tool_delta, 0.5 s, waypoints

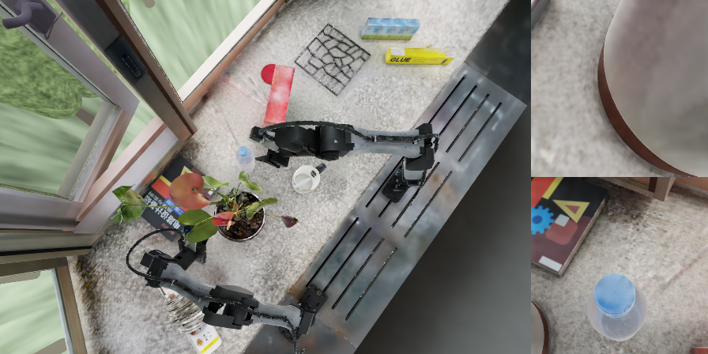R -7 896 257, -71 69 15, 22 1 98, 65. L -199 1100 1, 47 62 62, 88 -31 -36, 2. Camera 1168, 0 98 19, 100 0 0

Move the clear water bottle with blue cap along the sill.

R492492587500501499501 L504507503495503496501
